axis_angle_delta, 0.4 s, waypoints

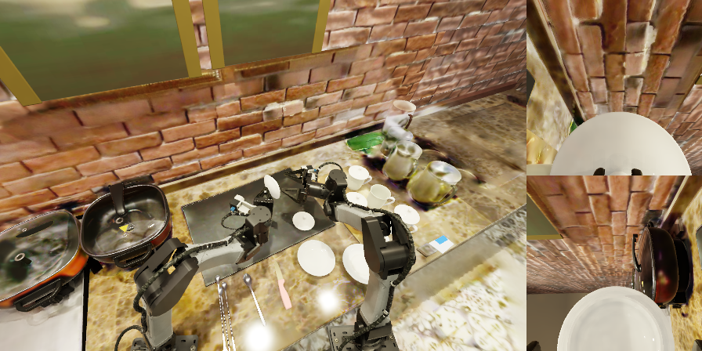R 464 -96 254, 33 94 1, -2 2 -100, 86. L 423 -16 255, 99 -15 -2, 2 -1 100, 16. Camera -109 25 900, 69 -4 -72, -4 -100 1

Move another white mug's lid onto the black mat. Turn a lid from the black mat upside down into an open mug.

right position: -1.4 4.4 0.0; rotation: -0.64 0.75 0.18 0.5; gripper: 8.7
left position: 0.0 0.0 0.0; rotation: 0.32 -0.05 0.95 0.2; gripper: 0.0
